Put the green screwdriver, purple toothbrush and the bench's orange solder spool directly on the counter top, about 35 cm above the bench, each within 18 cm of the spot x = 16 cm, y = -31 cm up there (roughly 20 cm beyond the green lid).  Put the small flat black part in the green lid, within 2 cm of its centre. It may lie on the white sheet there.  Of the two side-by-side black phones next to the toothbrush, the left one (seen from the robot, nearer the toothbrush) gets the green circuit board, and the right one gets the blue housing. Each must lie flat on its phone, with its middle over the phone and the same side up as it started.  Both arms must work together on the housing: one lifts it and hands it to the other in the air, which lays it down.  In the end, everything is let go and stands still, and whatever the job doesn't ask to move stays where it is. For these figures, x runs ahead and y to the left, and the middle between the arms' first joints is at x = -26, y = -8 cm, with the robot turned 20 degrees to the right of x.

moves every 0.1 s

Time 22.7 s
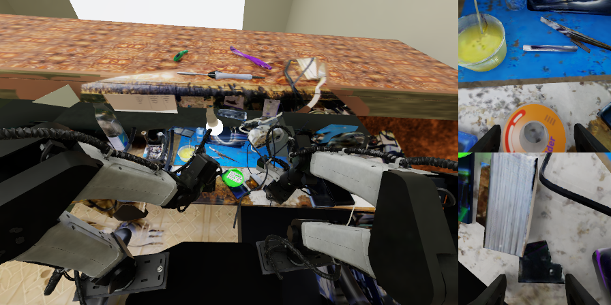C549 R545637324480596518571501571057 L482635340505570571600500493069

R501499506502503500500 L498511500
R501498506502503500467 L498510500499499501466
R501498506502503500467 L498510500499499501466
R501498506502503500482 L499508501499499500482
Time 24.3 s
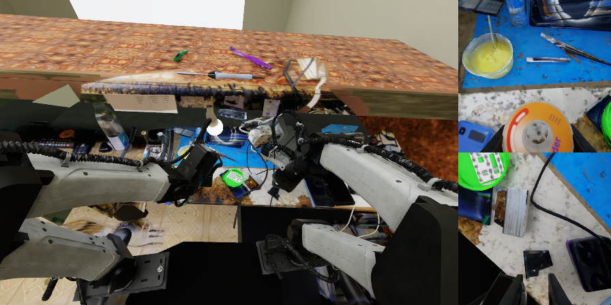C549 R545624326479595523572499569024 L482626340504570571600500494054

R500500500500500500500 L500500500500500500490
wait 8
R503500499500497500500
R505500499500494499500
R510501500499491498506
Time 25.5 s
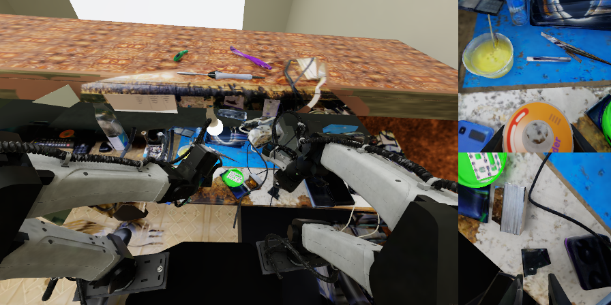C549 R546625326479595523571499570025 L481626340504570571600501494054

R513502500498488498506
R516502503498487497512
R518500507499486496509
R510504510500488495518
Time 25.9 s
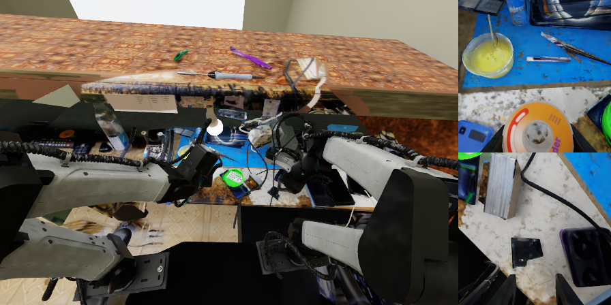C549 R552628325481597516565500576041 L481626340504570571600501494054

R504510512499491494514
R495511508500495495509
R488509505501498497500
R488506502501499499500
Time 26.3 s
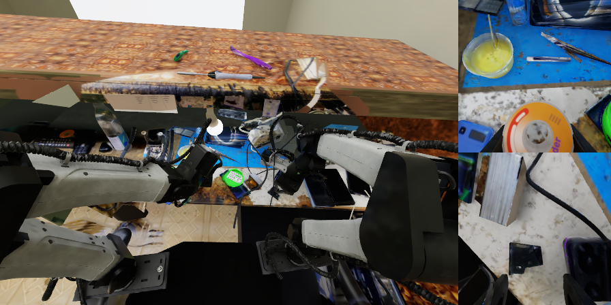C549 R549631326482598513560500580053 L481626340504570571600501494054

R490506497500500500500
R495504498
R497503499
hold
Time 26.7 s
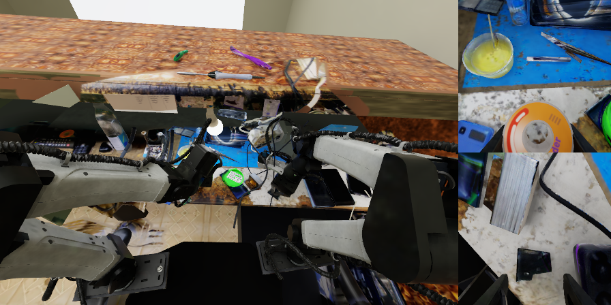C549 R548632325482598511559502580053 L481626340504570571600501494054

hold
hold
hold
hold
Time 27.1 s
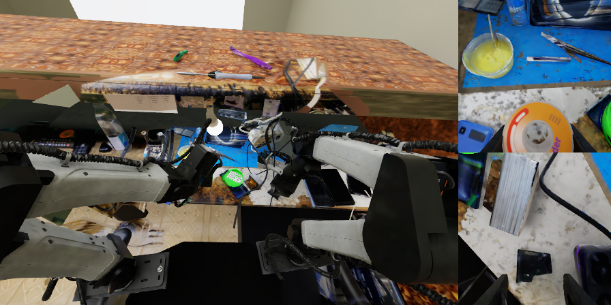C549 R547632325482598512560502580053 L481626340504570571600501494054

hold
hold
hold
hold
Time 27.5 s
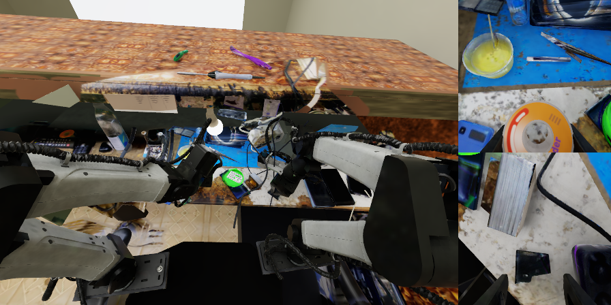C549 R547632326482598513560500580053 L481626340504570571600501494054

hold
R498507502
R497515504502501500500
R497520503501500500500
R499522501
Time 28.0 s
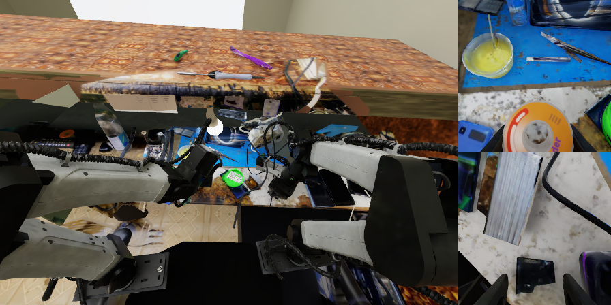C549 R547636325482598514560500580053 L481626340504570571600501494054

R500516501498500500500
R500512499
R500505499
R500503499
R500502499
R500502499
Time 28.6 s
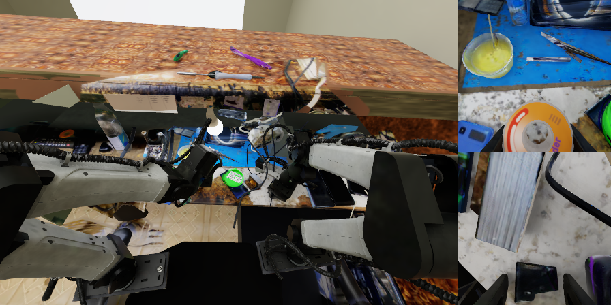C549 R547638325483598513560500580053 L481626340504570571600501494054

R500502499497500500471
R500502499497500500471
R500502499498500500484
R500502499498500500485
R500502500498500500485
hold
R501493496497499500490
R501484494496499500490
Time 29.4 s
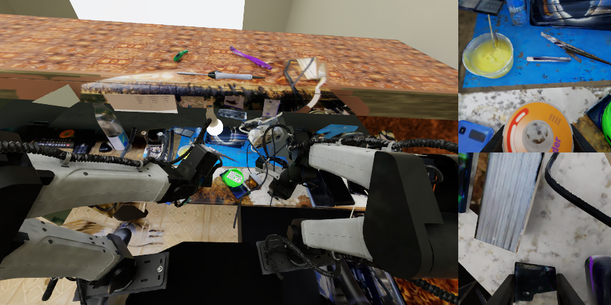C549 R547637325483598513560500580040 L481626340504570571600501494054

R506474497497498500490
R510467502498497500490
R512465508501498500490
R512467508501499500490
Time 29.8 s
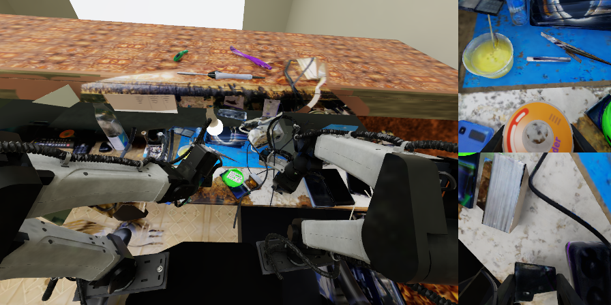C549 R549630327483598513561500579040 L482626340504570571600501494054

R507477503
R503486500
R501494497
R501496498
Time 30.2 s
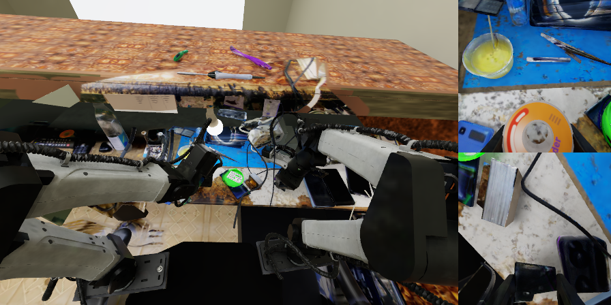C549 R550627328483598513561499579040 L482626340504570571600501494054

R500500500500500500490
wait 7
L498494495499501502490
L496488490498502504490
R500500499 L496472484499504506490
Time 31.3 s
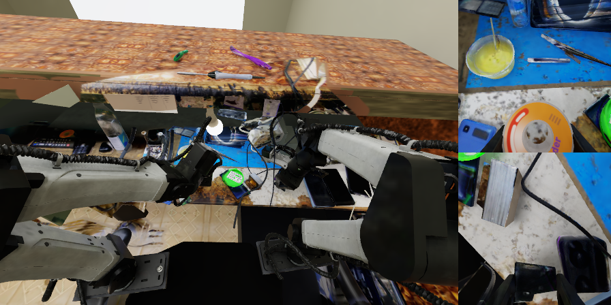C549 R550627328483598513561499579040 L481624339504570571600501493054

L495460480499506507490
R506497494498501499490 L497445476501509507490
R511494488497503497490 L495438475501510508490
R515486480496507496490 L494433475502510508490
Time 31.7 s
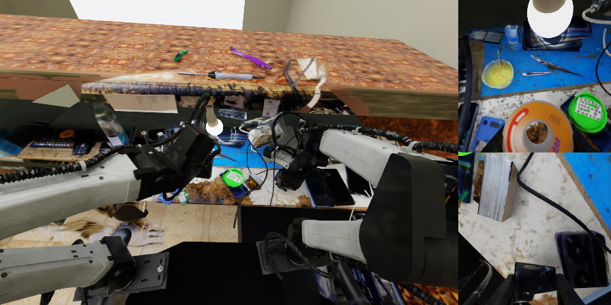C549 R552626327485598514563499577040 L484601335512565575599499485053

R516480472494509496490 L494431477502511508490
R505477466494510498490 L493432479502511507490
R494475464494510500490 L493432480502512506490
R478475465495510502490 L495433481502513505490
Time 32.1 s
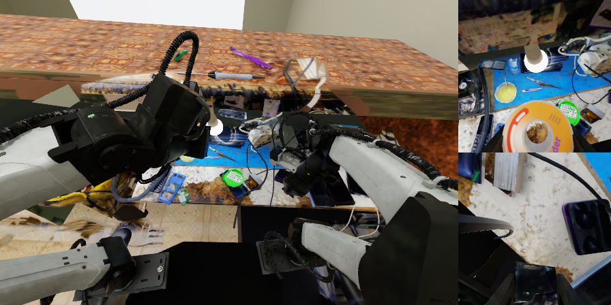C549 R553621318489598513570499571040 L484573332520558579597499476053

R468476466496510503490 L498433481502515504490
R463480478499510505490 L502432490503516503490
R464483490502511505490 L505432499504516502490
R460487508505512506490 L509440523506514501490
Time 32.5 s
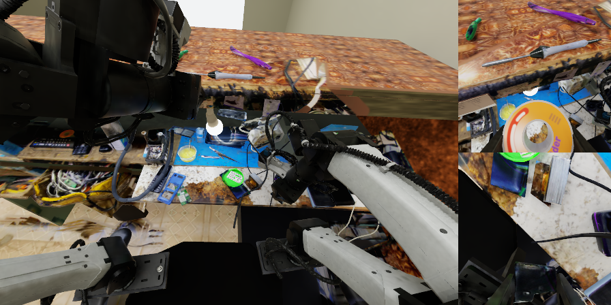C549 R541617311485598514571501571040 L483543331531547582594498466054

R456490522507512507490 L512450541508512501490
R451493539510512509490 L513465557507510502490
R446495553513512510490 L516470567508509500490
R446499561513513509490 L520483570503513500490
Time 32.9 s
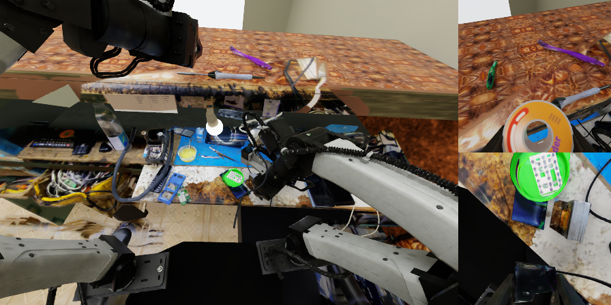C549 R527619317481597517574503568040 L481531350530543585594501466054

R447499565515514509490 L523495569498517500490
R454499564515514508490 L524513560490520503490
R458498561515514507490 L523531550483522505490
R465503552511511505490 L518540538482518507490
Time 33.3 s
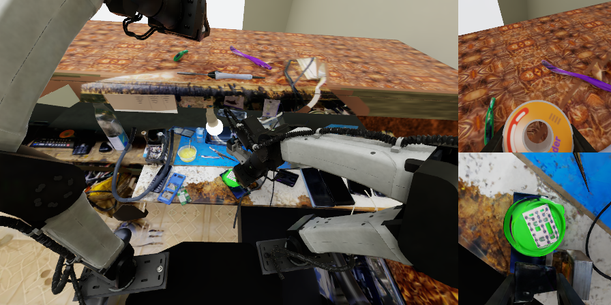C549 R516624330481595524580501560040 L484530373538548579590501456054

R469507544509508504490 L513542530483514507490
R476511532505505502490 L512544523485510506490
R481513524503502501490 L512542522488507505490
R486510518502501501490 L511540516490505503490
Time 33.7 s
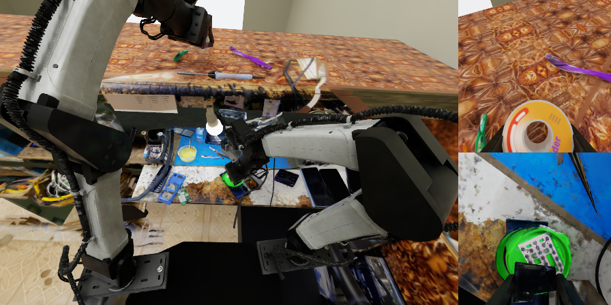C549 R512632335484596523583500556040 L486539382539558571587502451054

R490507514502500500490 L510536512492504502490
R491501513503500501490 L508526507494503501490
R491498512503500501490 L508517506496503500490
R491497512503500501490 L508507505499503499490
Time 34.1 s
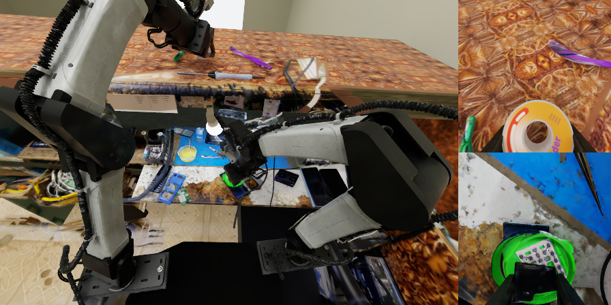C549 R511633336485596522583500556040 L486545383537563568587501451054

R491497512503500501490 L508507505499503499490
R492497511503500501490 L508509505499503499490
R492497510503500501490 L508510505499503499490
R493497509503500501490 L508510505499503499490
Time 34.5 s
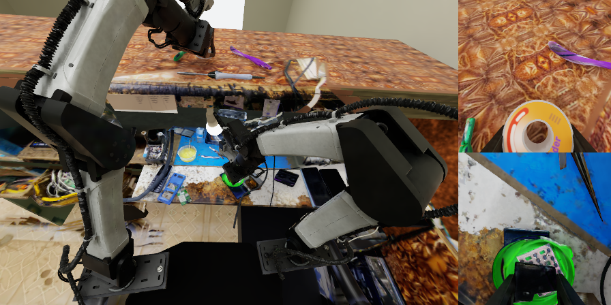C549 R510634337484596523582500557040 L486546384538563567587501451054

R495497507 L507507504499503499490
R497496505 L505502503
R499498503 L503501503
L502499502
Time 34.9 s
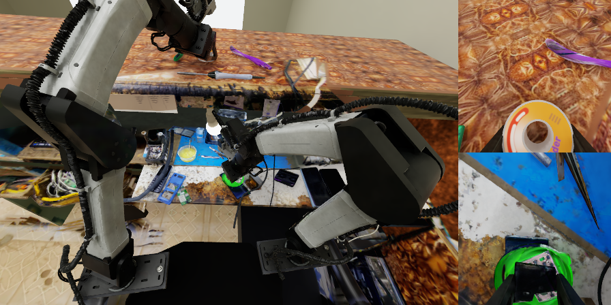C549 R509633338484595525582499557040 L488548385540564566586499449054

L501498501
hold
hold
L499498499
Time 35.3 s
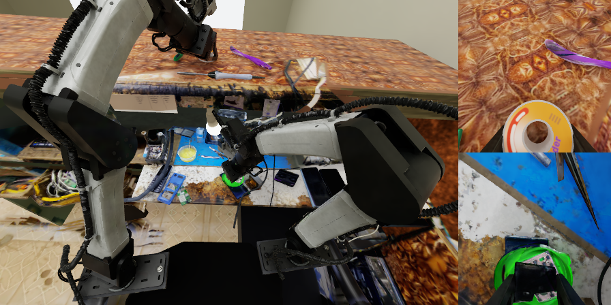C549 R509633338484595525583499556040 L488548385540564566586499449054

L499497499
L499497499
R500500499500500500514 L500497499500500500518
R501500499500500500511 L500498499500500500518
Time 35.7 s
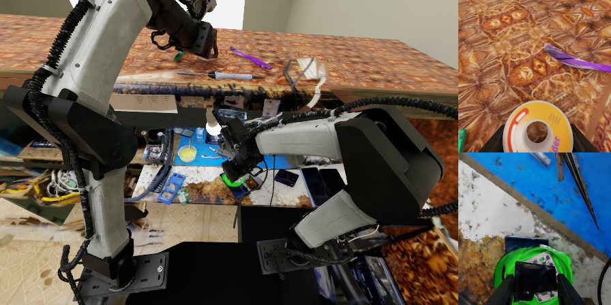C549 R509633338484595525583499556046 L488546385541562568586500449063

R502496497499500499508 L498496495500500499514
R503493496 L496494492500500499500
R503486496 L492486483502500498500
R504481495500500499500 L487474474504499497500
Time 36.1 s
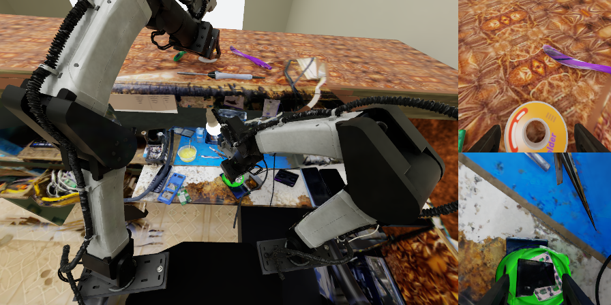C549 R509631339484595525583499556050 L488546384541562566585499448070

R503478494505499500508 L478467456504498497494
R501478494511498502508 L472458444505497497494
R501483490514497504514 L468464431504496498492
R502493486515496505510 L467472425502495499495
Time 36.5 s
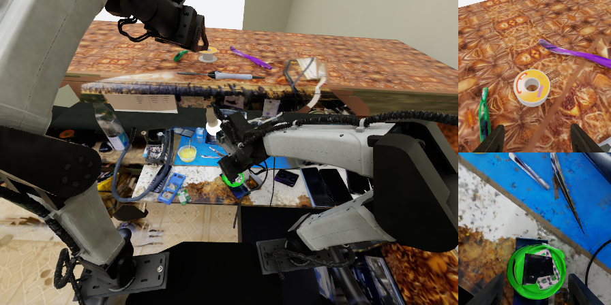C549 R508624338479591535581496559065 L481536368541558570586500449061

R503501482514493506513 L469495422498494501500
R499501481515489508508 L470510425496493502500
R497500480513484510507 L471531429494491503500
R494498479511479510500 L472540434493490503500
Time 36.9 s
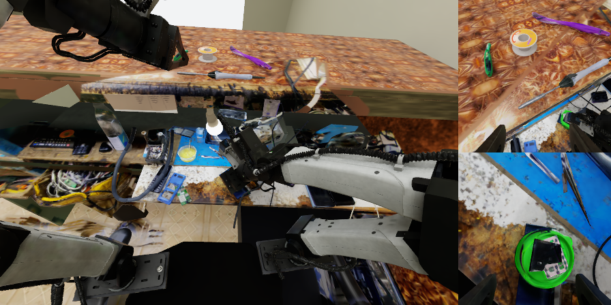C549 R509625331470585544576494564077 L473538344539560570587500451060

R492498478508476511500 L475551447494491503500
R491499477507473511500 L477555460496491502500
R491500475506472512500 L478563473496490502500
R492500474506471513500 L481566482496491502500
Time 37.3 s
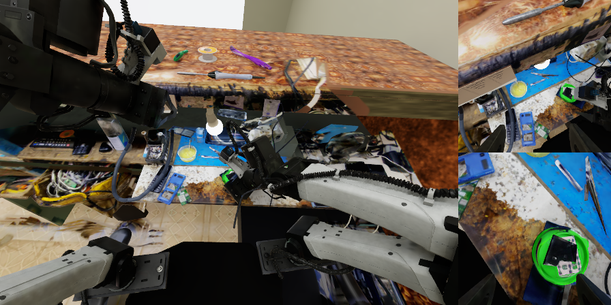C549 R508624326453578541562496578078 L467559329534568566589500455060

R491498472506471514500 L481566486496491502500
R491497471506471515500 L481567487496490502500
R492497472506472515500 L480566487497490502500
R493497473506473514500 L479567487497490502500
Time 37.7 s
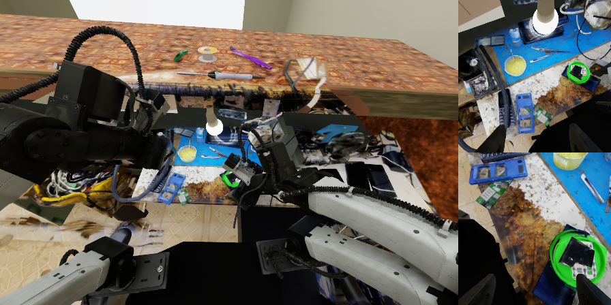C549 R508623320437570533546499589078 L463584322529574560591499458060

R494498474506475513500 L479567489499491502500
R494498475506476512500 L481567491500492501500
R495500477505479511500 L483565493502494501500
R496501478504480510500 L485563494504495500500
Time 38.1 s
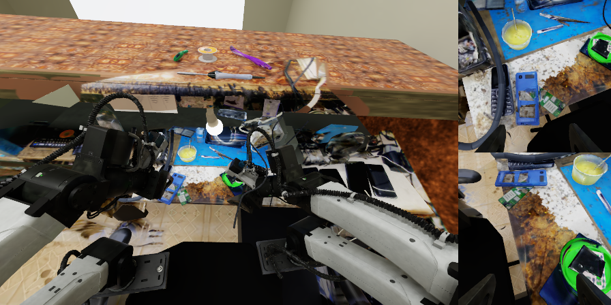C549 R508622317426563526532498595078 L458608318524577558593498463060

R497502479502483509500 L487555498505496501500
R498504480501485508500 L490548501506497500500
R499506480500487507500 L495535507506498500500
R500508480498489505500 L498528510505498500500
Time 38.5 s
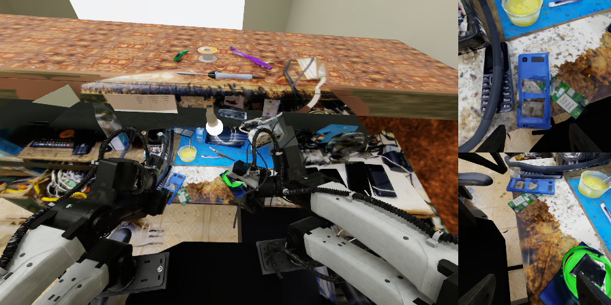C549 R508621316421558522523495597078 L455624316522576561594500467060

R500509482497491504500 L500520507502499500500
R501509484496494503500 L499519501498499501500
R501509485496495502500 L498514498
R500508485496495502500 L498511497
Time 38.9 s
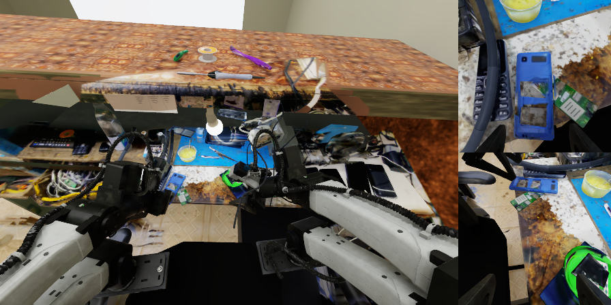C549 R508622316421557520521496598078 L455628318522576561594500467060

R500508484496495502500 L497508497
R500507485496496502500 L497508496
R500507485496496503500 L496509496
R500507485495496502500 L496509495
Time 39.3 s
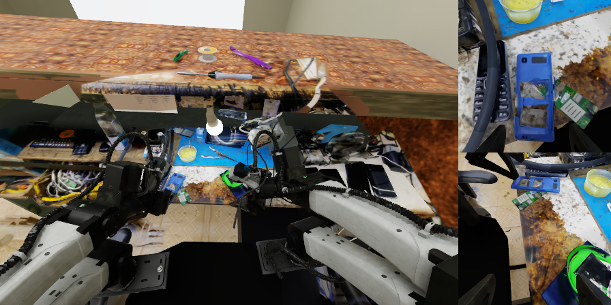C549 R508623315420558518520497598078 L455628318522576561594500467060

R500506487496496502500 L497508496
R499503491498497502500 L498505497
R500502495 L498502499
R500501497
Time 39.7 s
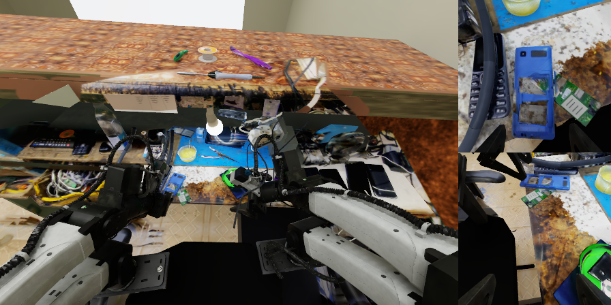C549 R508624312419557514517500599078 L455630317521577560594500467060

hold
hold
hold
L497502502502501500500
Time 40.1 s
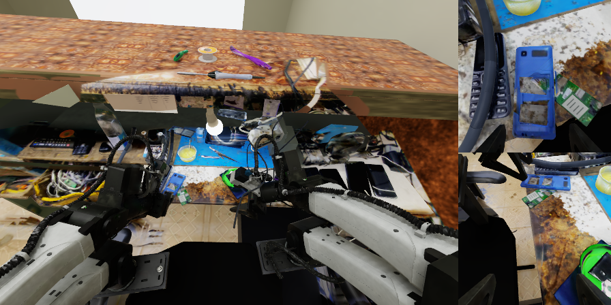C549 R508624311419556514517500599078 L455630317521577560594500467060

L496506504504503501500
L497510504504503501500
L499510505504503501500
L503508505503503500500
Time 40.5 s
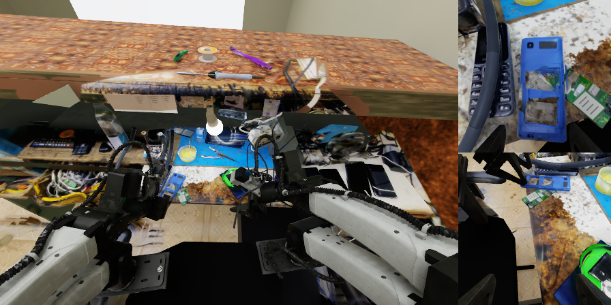C549 R508624312418556514517500599078 L453634317519577561595502468060

L503508504502503500500
L502507502500503500500
L502506500
L502504500500503500500
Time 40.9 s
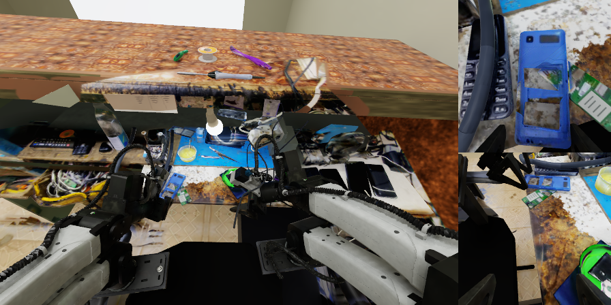C549 R508624312418556514517500599078 L452637317519577561595502468060

L502505500500503500500
L502505500500503500473
L502505500500503500473
L499505500500501501485
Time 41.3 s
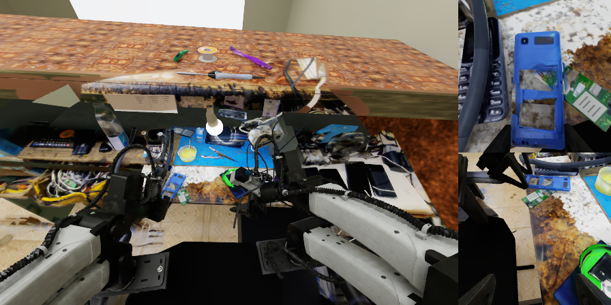C549 R508624312418556514517500599078 L454637317521577561594501466049

L499505500500501501485
L499505500500501500485
L500498495497500500490
L500492491494500500490
L500481490494500500490
L499472490493499500490
L500461498498499499490
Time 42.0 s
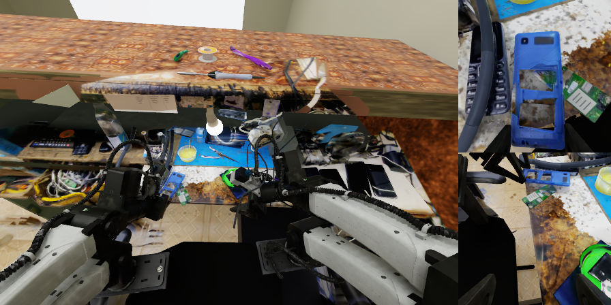C549 R508624312418556514517500599078 L453631316521578559594500466049

L501457503501500499490
L500471500
L500486498
L500498495497500500490
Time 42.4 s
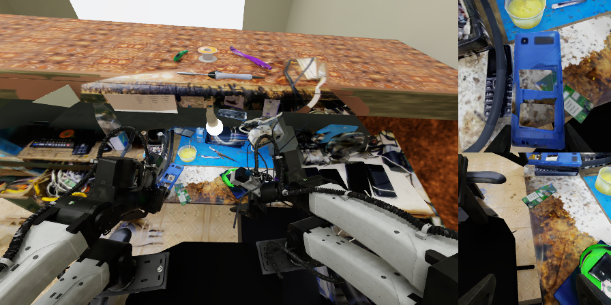C549 R508624312418556514517500599078 L454624318521576561594500466049

L500500496
L500500500500500500490
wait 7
L507499499500508500490
L513497499501515500490
L520495499502524500490
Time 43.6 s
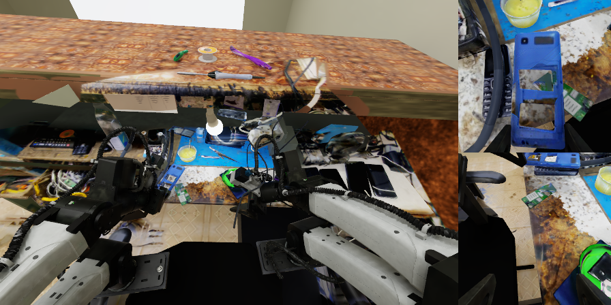C549 R508624312419556514517500599078 L455624317524577560592501462049

L526493499502532500490
L530490500502539500490
L533484503504544500490
L533480504506546499490
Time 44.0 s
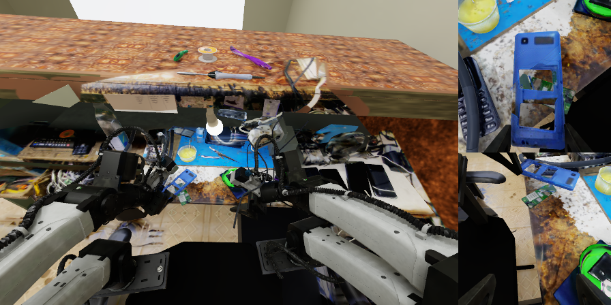C549 R508624312419556514517500599078 L460625317538580547576502435049

L532482502506547499490
L528485498505547499490
L525488494503546499490
L520490490502545498490
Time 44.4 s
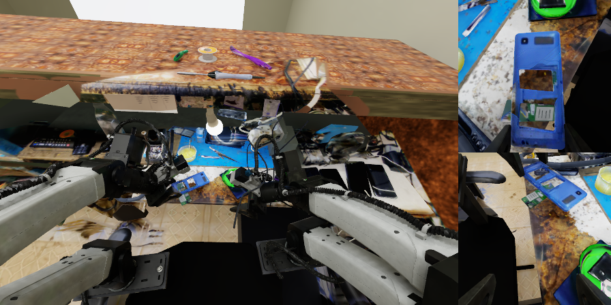C549 R508624312419556514517500599078 L466623319551581530545505411049

L517491487501545497490
L514492486499543496490
L513493485496541496490
L512494485495536496490
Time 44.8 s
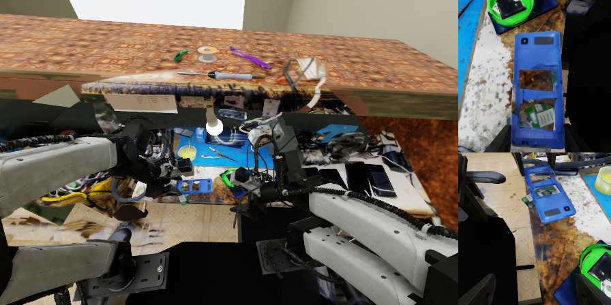C549 R508624312419556514517500599078 L468623320556582510508507401049

L511494486494531496490
L517494486493523495490
L522493488491517495490
L525493487491511495490
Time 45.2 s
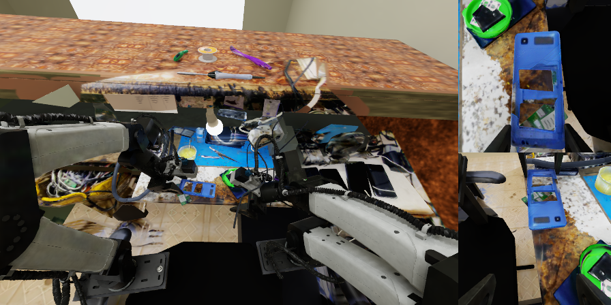C549 R508624312419556514517500599078 L471624321555583498488506401049

L524494488491506495490
L517494487491503495490
L512494490491501495490
L508494492492500495490
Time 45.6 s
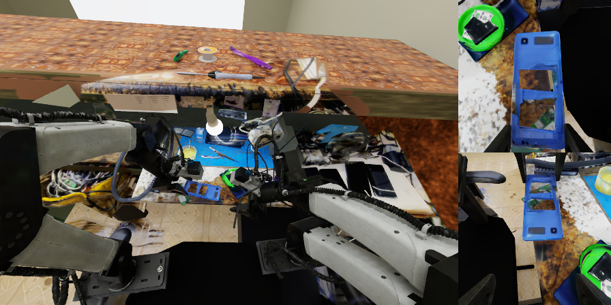C549 R508624312419556514517500599078 L474624320555583495483505402049

L508494492492500495490
L508493492493500495490
L508493492493500495490
L507494491493501495490
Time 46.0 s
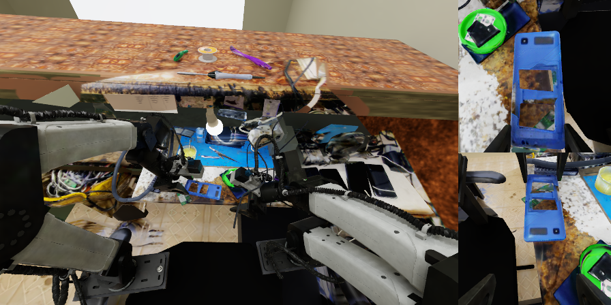C549 R508624312419556514517500599078 L475623320557582494484504401049

L505496491493501497490
L502498492495500498490
L501499494497500499490
L500500497
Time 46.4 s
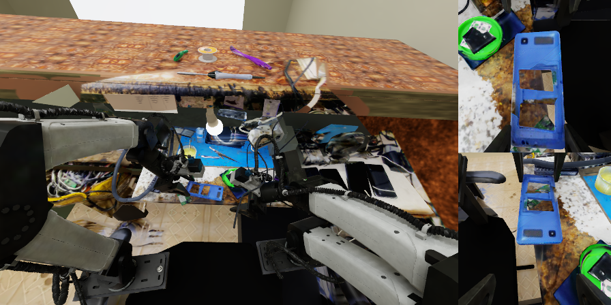C549 R508624312419556514517500599078 L476622318559580490484500401049

hold
hold
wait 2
R495499504500501500500
R490498507500503500500
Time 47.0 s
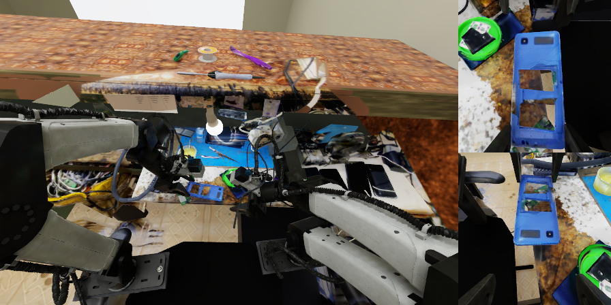C549 R508624312419556515517499598078 L477622318559580489484499401049

R481497511500504500500
R474497512500504500500
R472497513500505501500
R472497514499505501500
